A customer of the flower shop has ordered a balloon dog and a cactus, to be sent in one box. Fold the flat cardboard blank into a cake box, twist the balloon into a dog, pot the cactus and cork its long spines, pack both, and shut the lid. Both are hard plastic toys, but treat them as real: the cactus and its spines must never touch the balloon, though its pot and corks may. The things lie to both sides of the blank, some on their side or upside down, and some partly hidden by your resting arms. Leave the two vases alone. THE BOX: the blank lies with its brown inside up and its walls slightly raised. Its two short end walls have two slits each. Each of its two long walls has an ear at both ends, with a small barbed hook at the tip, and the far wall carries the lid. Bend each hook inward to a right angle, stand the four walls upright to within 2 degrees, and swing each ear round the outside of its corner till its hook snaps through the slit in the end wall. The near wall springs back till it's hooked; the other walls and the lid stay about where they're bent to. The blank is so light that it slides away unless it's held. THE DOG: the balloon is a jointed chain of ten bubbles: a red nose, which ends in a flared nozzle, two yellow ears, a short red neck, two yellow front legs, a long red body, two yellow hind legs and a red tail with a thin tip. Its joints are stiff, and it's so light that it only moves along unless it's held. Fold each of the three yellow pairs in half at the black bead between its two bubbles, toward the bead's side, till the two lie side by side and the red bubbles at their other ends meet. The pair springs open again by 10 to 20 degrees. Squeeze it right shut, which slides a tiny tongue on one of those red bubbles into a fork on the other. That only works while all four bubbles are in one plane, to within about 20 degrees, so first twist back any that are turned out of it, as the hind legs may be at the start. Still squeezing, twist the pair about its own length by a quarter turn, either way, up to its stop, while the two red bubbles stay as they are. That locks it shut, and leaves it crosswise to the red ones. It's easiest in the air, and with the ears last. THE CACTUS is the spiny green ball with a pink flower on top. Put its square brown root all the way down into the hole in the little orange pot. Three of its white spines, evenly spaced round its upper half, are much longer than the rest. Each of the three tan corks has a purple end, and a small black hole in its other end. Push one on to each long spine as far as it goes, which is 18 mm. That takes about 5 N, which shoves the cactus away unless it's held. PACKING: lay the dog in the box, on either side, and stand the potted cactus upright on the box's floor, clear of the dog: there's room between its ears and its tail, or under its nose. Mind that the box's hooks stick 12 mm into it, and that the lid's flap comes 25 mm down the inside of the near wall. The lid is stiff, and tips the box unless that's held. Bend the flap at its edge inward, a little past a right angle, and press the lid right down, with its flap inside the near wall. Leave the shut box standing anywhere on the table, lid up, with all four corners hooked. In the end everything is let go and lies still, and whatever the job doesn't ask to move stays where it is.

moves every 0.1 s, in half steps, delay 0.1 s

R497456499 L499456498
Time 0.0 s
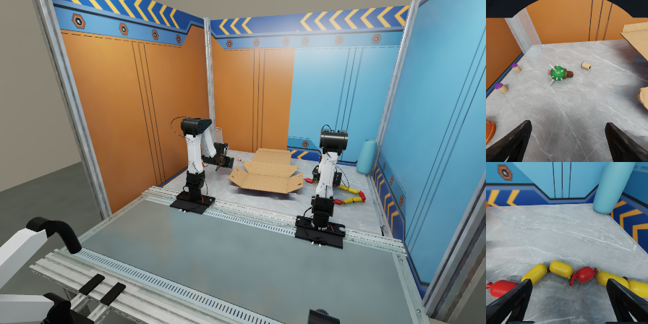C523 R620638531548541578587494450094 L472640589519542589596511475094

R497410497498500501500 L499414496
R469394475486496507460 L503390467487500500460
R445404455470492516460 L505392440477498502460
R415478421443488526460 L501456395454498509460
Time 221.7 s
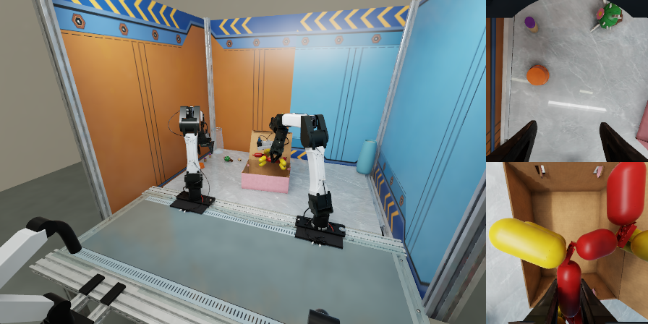C523 R544616538480597513523492597025 L440624587513597521599490487080

R481506488491492510490 L435594567493464520500
R481520488490492508490 L463574537493478511500
R481534488490492508490 L485546516493488505500
R483534489492492507490 L498522501494496500500
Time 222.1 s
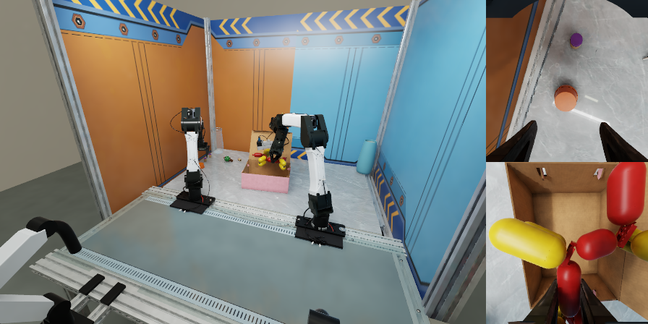C523 R543616538478597513523492597025 L430634597498598522600501504080

R485534489491492505490 L505520492490498497500
R486524490491492505490 L508520488490500495500
R486520490493492505490 L510522486488500496500
R488520490493492505490 L510522486488502496500
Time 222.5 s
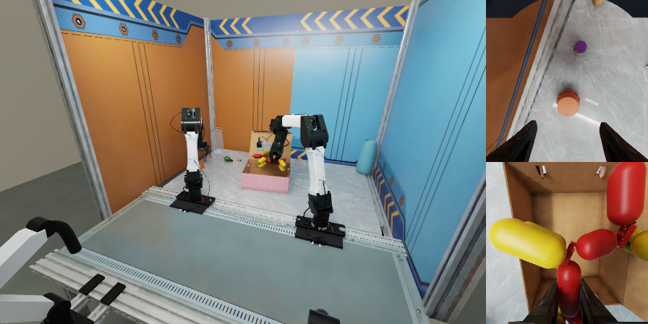C523 R543618538478597513523493597025 L429634599497597524600502506080

R488520490493492505490 L511522483488502496500
R487520488491492505490 L511522483487502494500
R489520487491492505490 L511522483487502494500
R488520485491492505490 L513522482487502494500
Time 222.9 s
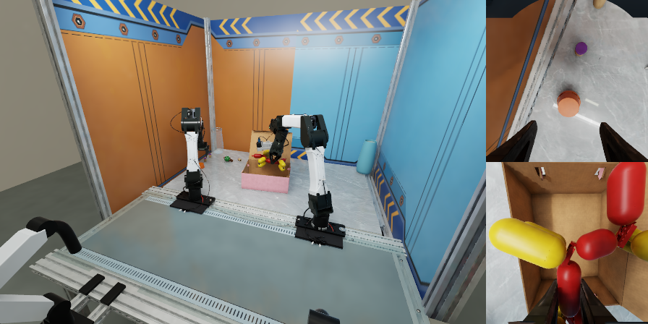C523 R543618539478597513523492597025 L429634599497597524600502506080

R489520487491492504490 L511522483487502494500
R489520487491492504490 L511522483485502495500
R489520487491492504490 L511522483485502495500
R489520487491492504490 L511522483487502494500
R489520487491492504490 L513522482487502494500
R491518486493494503490 L513522482485502495500
R493514488494494502490 L511522483485502495500
R496508491 L511522483487502494500
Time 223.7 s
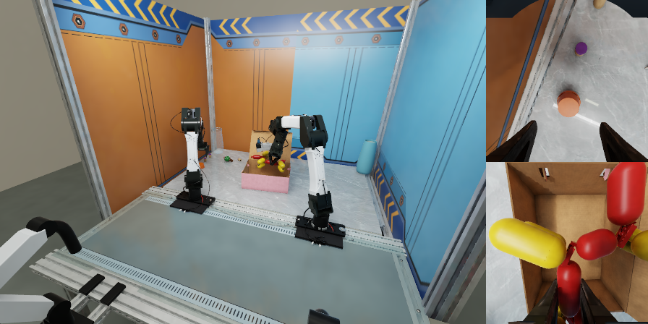C523 R542619538476597510522495597025 L429634599497597524600502506080

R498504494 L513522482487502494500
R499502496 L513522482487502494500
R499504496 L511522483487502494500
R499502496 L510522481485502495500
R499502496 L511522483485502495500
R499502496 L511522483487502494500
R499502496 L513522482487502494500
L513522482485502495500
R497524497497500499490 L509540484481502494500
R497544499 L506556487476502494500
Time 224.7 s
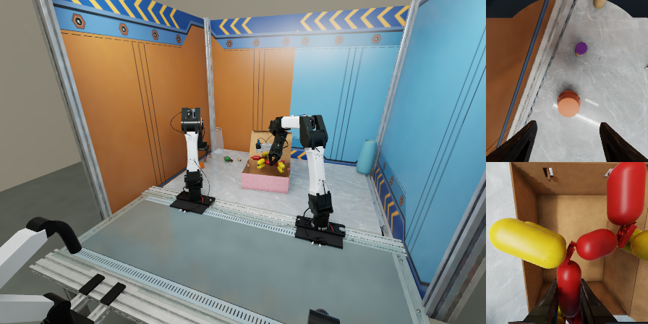C523 R542620537476597509521496598025 L429634599497597524600502506080

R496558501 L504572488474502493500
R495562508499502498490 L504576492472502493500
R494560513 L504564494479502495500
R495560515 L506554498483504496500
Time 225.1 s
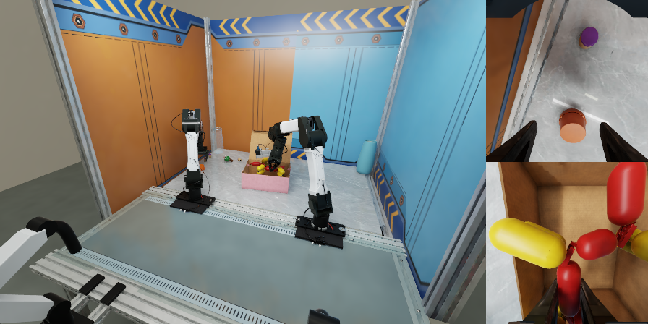C523 R541629535477597505520499598025 L428643599497599516600502507080

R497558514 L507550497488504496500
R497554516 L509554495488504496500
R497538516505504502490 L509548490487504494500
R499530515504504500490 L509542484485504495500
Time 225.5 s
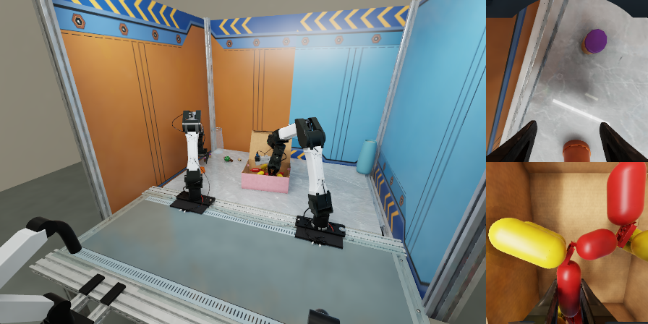C523 R541638535477597505520500598025 L428647601497599516600502507080

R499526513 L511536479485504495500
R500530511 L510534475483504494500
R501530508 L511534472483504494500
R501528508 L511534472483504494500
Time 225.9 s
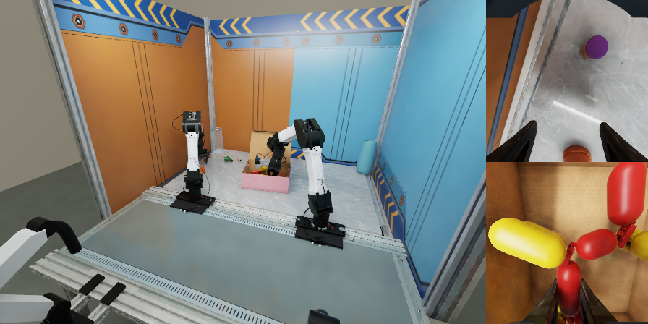C523 R541643536476597506520499598025 L428648602497598518600502507080

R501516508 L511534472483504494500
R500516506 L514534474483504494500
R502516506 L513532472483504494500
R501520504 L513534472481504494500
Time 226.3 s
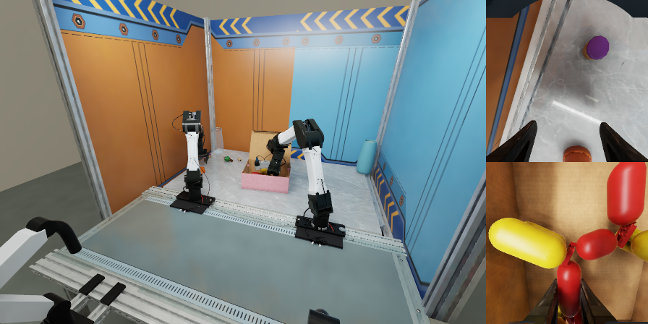C523 R541645536476597506520498598025 L428648602497598518600502507080

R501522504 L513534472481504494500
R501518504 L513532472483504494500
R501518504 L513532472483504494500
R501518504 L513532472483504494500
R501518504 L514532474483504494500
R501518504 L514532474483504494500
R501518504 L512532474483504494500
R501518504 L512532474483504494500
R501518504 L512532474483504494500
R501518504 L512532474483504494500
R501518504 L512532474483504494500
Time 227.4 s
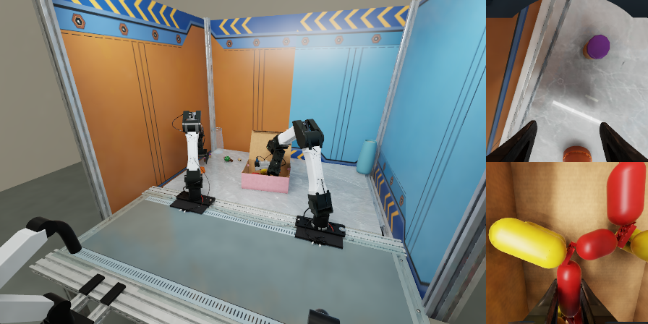C523 R541646536476597507520498598025 L428648602497598517600502507080

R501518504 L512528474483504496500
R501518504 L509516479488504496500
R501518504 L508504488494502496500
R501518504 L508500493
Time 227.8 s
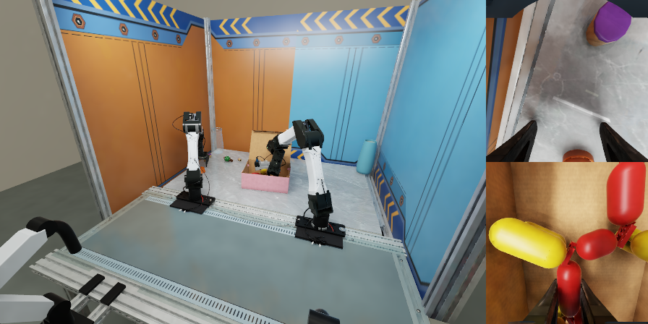C523 R541646536476597507520498598025 L428652599497599511600502506080

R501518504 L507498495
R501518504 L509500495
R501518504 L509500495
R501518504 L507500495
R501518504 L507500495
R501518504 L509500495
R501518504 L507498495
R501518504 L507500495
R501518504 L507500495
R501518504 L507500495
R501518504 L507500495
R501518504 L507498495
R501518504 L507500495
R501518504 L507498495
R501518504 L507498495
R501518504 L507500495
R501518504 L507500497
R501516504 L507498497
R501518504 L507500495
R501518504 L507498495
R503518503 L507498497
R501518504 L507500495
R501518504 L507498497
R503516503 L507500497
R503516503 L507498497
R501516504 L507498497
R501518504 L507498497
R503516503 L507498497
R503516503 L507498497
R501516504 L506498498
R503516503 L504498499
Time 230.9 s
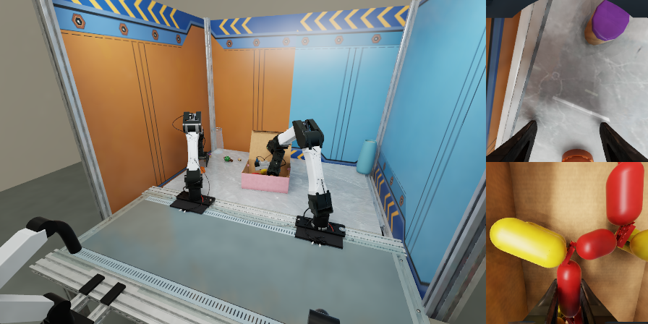C523 R541646537476597507520498598025 L428652599498599511600501506080

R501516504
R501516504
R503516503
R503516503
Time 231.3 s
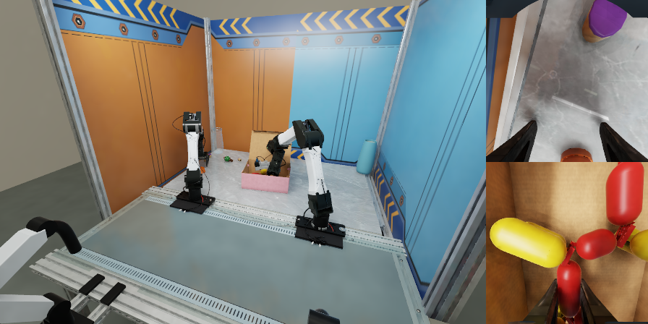C523 R541646537476597507520498598025 L429652599499599510600500506080

R503516503 L500468500
R503516503 L500436496
R503516503 L503410486
R501516504 L504394477
R503516503 L510412453
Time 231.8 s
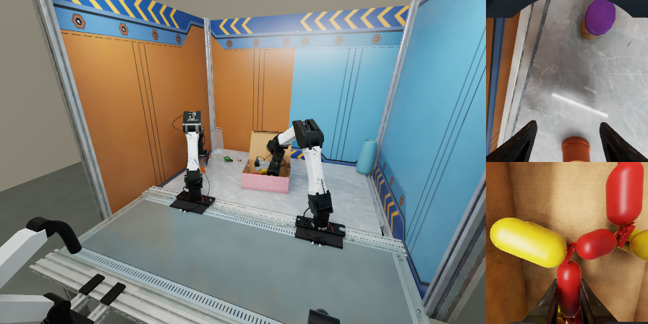C523 R541646537476597507520498598025 L429649598500600508600500506080

R503516503 L513438444
R501516504 L515468439
R503516503 L512488453
R503516503 L510492464
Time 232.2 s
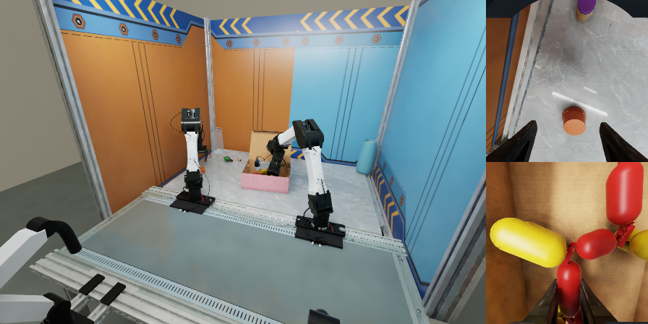C523 R541646537476597507520498598025 L430638590499600509600500506080

R503516503 L510490471
R503516503 L511486472
R503516503 L509484479507500502500
R503516503 L508484486507498502500
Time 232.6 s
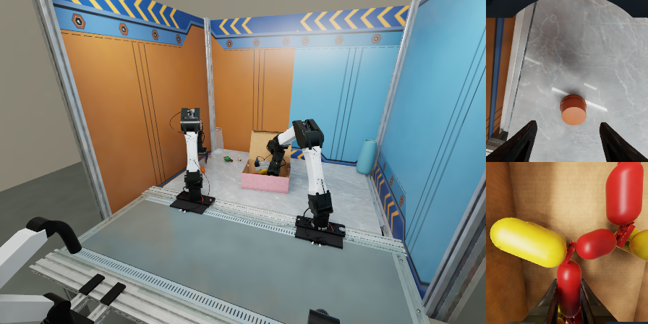C523 R541646537476597507520498598025 L431639583500600506600500505080

R503516503 L508488486507498502500
R503516503 L507488485507498502500
R503516503 L509488484507498502500
R503516503 L507486489507498502500
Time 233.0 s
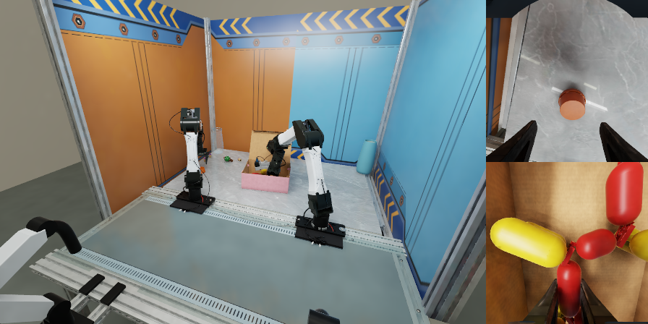C523 R541646537476597507520498598025 L432639581500600506600500505080

R503516503 L505488496507498502500
R501516504 L504488500507498502500
R501516504 L504490500507498502500
R503516503 L504490500507498502500
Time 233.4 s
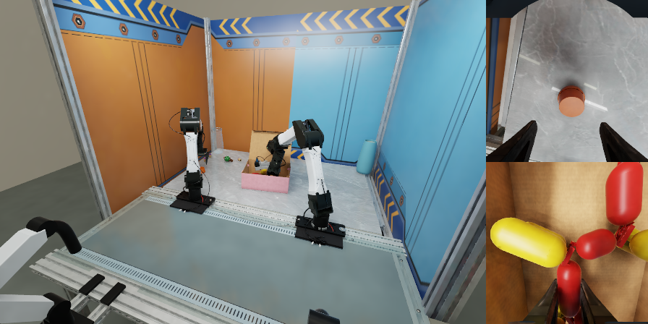C523 R541646537476597507520498598025 L432639580500600507600500505080

R503516503 L504488499507498502500
R503516503 L503488501507498502500
R503516503 L503486501507498502500
R503516503 L503488501507498502500
R503516503 L503488501507498502500
R503516503 L503488501507498502500
R503516501 L503488501505498502500
R503516503 L503488501505498502500
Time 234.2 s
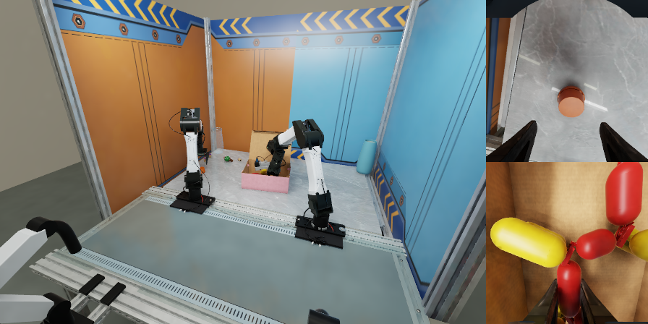C523 R541646537476597507520498598025 L432639580500600507600500505080

R503516503 L503488501
R503516501 L500492500
R503516503 L500492500
R503516503 L500492500
R503516501 L500492500
R503516501 L500492500
R503516503 L500492500
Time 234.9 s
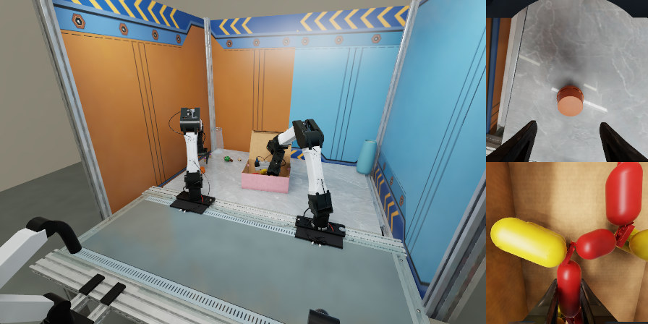C523 R541646537476597507520498598025 L433638580500600508600500505080

R503516501 L498496501
R503516501
R503516501
R503516503
